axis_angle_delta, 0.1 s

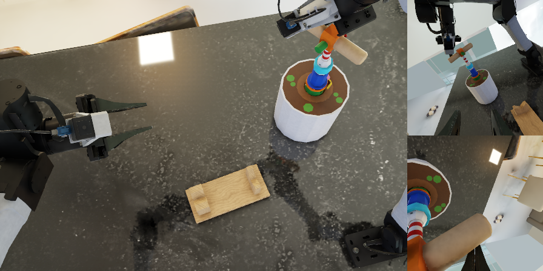R 396 -265 332, 47 6 -88, 86 21 47, 2. L 272 87 350, -1 -99 -10, -90 5 -44, 35. Camera 5 8 844, 39 -2 -92, -24 -97 -8

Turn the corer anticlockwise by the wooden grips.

right position: 0.2 1.6 -0.8; rotation: 0.84 0.55 -0.01 2.6; gripper: 0.2
left position: 0.0 0.0 0.0; rotation: 0.72 0.69 -0.09 0.1; gripper: 3.6
